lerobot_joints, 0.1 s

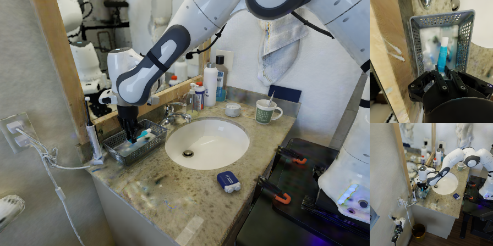R joints 13 49 5 -87 -9 139 -64, 692 213 59, 7 0 -100, -100 6 -7, 26. Camera 116 584 516, 54 -67 -51, -78 -63 -1
{"j1.pos": 13.1, "j2.pos": 48.9, "j3.pos": 5.2, "j4.pos": -86.9, "j5.pos": -9.2, "j6.pos": 139.3, "j7.pos": -64.3, "grip.pos": 30}

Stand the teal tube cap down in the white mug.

{"j1.pos": 12.3, "j2.pos": 45.1, "j3.pos": 6.0, "j4.pos": -91.3, "j5.pos": -8.5, "j6.pos": 139.8, "j7.pos": -64.7, "grip.pos": 0}
